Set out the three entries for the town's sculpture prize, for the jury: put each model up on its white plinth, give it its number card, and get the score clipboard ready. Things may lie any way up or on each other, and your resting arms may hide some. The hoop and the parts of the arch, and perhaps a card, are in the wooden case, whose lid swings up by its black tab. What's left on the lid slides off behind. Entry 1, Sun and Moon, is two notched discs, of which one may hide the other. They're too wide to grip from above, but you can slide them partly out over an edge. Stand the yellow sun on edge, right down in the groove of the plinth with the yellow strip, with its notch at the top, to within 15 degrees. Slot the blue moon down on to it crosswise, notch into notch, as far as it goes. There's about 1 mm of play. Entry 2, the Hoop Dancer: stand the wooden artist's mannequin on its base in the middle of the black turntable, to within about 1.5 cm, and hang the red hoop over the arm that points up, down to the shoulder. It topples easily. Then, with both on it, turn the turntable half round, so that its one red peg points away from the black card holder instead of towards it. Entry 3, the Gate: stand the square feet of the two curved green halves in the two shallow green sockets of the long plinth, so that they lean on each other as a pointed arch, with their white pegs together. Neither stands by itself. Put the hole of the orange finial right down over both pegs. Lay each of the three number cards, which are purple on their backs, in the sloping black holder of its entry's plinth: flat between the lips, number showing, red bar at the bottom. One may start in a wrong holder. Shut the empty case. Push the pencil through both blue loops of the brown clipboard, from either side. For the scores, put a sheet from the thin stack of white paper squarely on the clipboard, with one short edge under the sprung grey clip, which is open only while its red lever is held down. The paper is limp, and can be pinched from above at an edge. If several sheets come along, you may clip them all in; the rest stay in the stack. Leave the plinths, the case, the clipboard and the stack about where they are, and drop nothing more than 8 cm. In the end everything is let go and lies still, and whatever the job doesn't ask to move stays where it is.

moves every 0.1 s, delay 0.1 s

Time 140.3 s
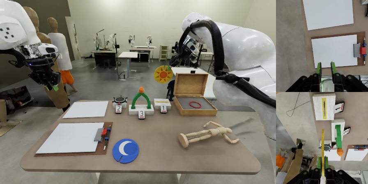C528 R559561448451587508494506400006e592532326 L396567378500598518600500500022e389513247

R504560491497499500494
R511562495498499500494
R509559497498499501494
R503540497
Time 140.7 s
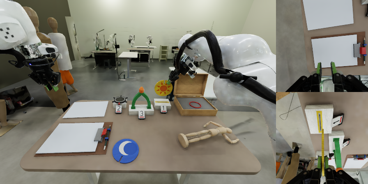C528 R562587446451587504496502400006e589530323 L396567378500598518600500500022e389513247

R503528498499499501494
R501512500
R499504501
R498499501
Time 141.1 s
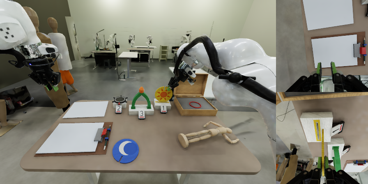C528 R563597445450587502497501400006e589531324 L396567378500598518600500500022e389513247

hold
hold
hold
R500500503
R501501506
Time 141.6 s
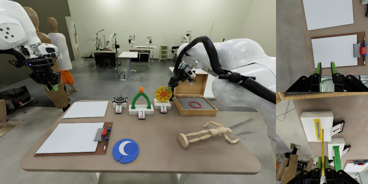C528 R563597445450587502497501400006e589531324 L396567378500598518600500500022e389513247

R501501506
R500501506
R500500507
R500500506
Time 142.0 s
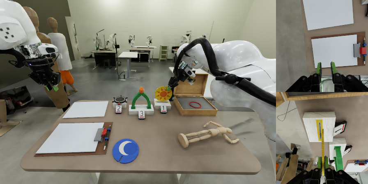C528 R563597448450587502497501400006e589533326 L396567378500598518600500500022e389513247

R501501506
R500500507
R500500506
R500501503
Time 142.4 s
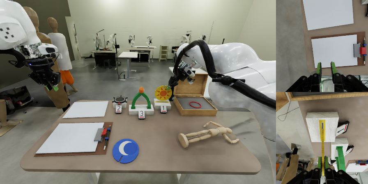C528 R564598450450587502497501400006e589535328 L396567378500598518600500500022e389513247

hold
R499502500
R500505500
R500506500
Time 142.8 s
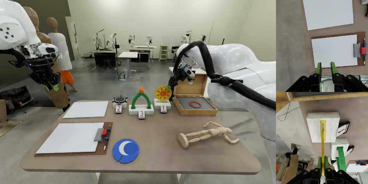C528 R563598450450587502497500400006e590536329 L396567378500598518600500500022e389513247

R500507501
R499507501
R499508501
R500508501
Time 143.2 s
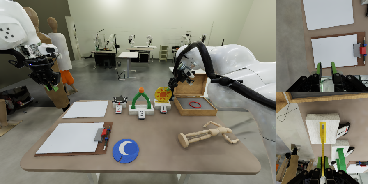C528 R563601450450587502497500400006e589536329 L396567378500598518600500500022e389513247

R500508500
R500507500
R499507500
R499507501
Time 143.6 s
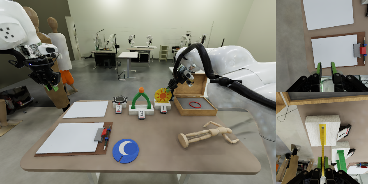C528 R564604450450587502497500400006e589536329 L396567378500598518600500500022e389513247

R500507501
R500508501
R500508501
R500506500
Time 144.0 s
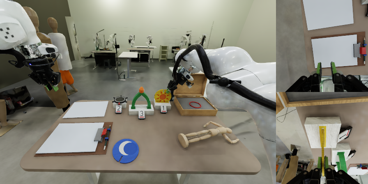C528 R563606450450587502497500400006e589536329 L396567378500598518600500500022e389513247

R500504500
R499504500
R499504500
R499504500
R499503500
R500500500
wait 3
R500500500500500500521
R500500500500500500521
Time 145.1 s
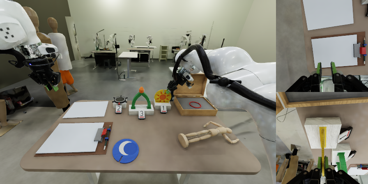C528 R564607450450586502497501400006e589536329 L396567378500598518600500500022e389513247

R500500500500500500520
R501500500500500500512
R507487500
R512475499
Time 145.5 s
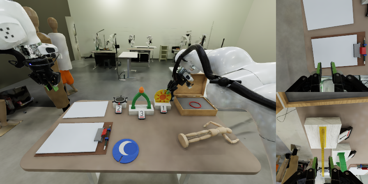C528 R564606451450586502497501400027e589535329 L396567378500598518600500500022e389513247

R510462493501497500500
R504460488502495500500
R481468476507487499500
R465476464511480498500
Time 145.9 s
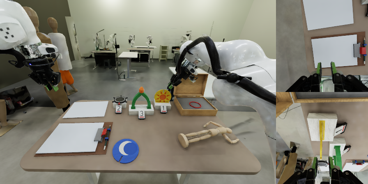C528 R566592447449586502504505400027e591531325 L396567378500598518600500500022e389513247

R453491455513477497533
R455500455514476496533
R458510456514476496531
R457512457513476495523
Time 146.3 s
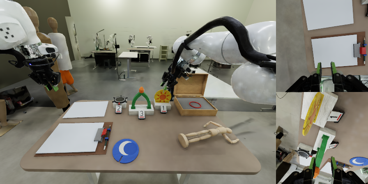C528 R547588430453588501538522410041e590520310 L396567378500598518600500500022e389513247

R456515457512476495514
R458517458512476494507
R459520459511476493500
R459521458511476492500
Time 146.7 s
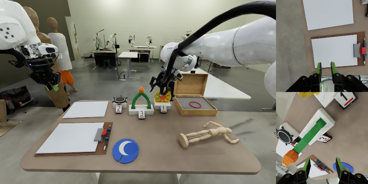C528 R529594412460591501570532436060e591515298 L396567378500598518600500500022e389513247

R459523460509476492500
R460525461509476492500
R461527462507476491500
R461528463507477490500
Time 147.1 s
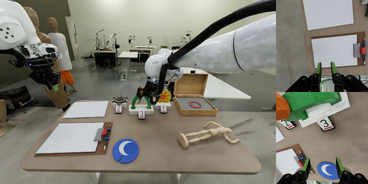C528 R509605392472596501593527475060e588514293 L396567378500598518600500500022e389513247

R462532465505477489500
R462534466505477489500
R464537468503478489500
R465539470503479490500
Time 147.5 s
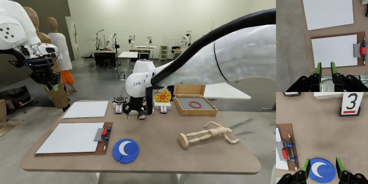C528 R495617378486599501599514506060e580516293 L396567378500598518600500500022e389513247

R472540476501483491500
R477539481501486492500
R485529488500490495500
R488521491500493496500
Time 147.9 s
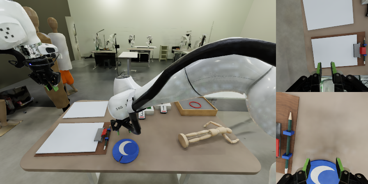C528 R484634368498600500595502531060e569522295 L396567378500598518600500500022e389513247

R495508497500497498500
hold
R501498501
R502499501
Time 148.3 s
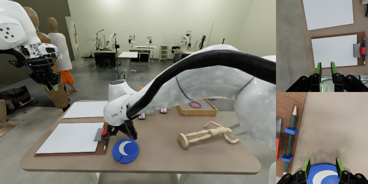C528 R481638366500600501594500535060e565524295 L396567378500598518600500500022e389513247

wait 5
R501503500
R501506499
R501507499
R499506500
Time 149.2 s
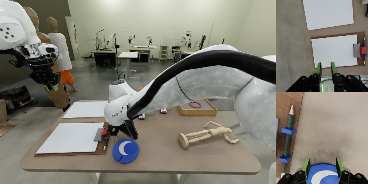C528 R482639366501600500594499535060e565524295 L396567378500598518600500500022e389513247

R499505500
R499506500
R499506500
R498506500
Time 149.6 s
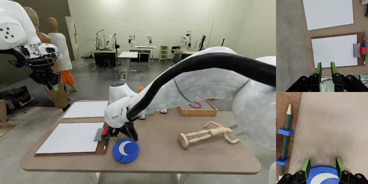C528 R482641366501600501594499535060e565525296 L396567378500598518600500500022e389513247

R500500500
hold
hold
hold
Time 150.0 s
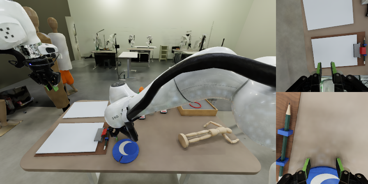C528 R482640366501600501594499535060e565525296 L396567378500598518600500500022e389513247

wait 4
R500500499
R501500498
R502500496
R502500494
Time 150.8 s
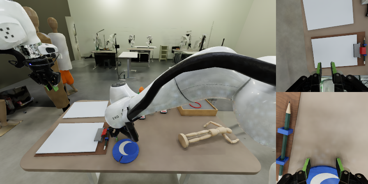C528 R482641366501600500594499535060e565524295 L396567378500598518600500500022e389513247

R502500493
R502500493
R503500493
R503500493
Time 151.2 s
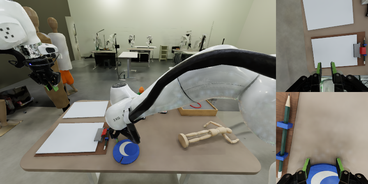C528 R483640363500600500594500535060e567523294 L396567378500598518600500500022e389513247

R503500493
R503500494
R503501494
R503501494
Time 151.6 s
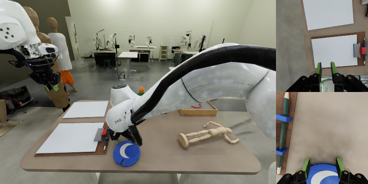C528 R484640360500600500594500535060e568522293 L396567378500598518600500500022e389513247

R503500493
R503500493
R503500493
R503501493
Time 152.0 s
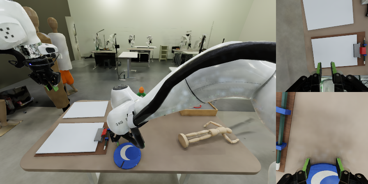C528 R485640357500600500594500535060e569521292 L396567378500598518600500500022e389513247

R503500493
R503500493
R503500493
R502501495
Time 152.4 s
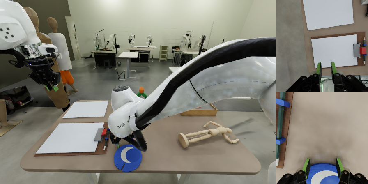C528 R486640354500600500594500535060e571519291 L396567378500598518600500500022e389513247

R502501495
R503501494
R503501492
R503501492
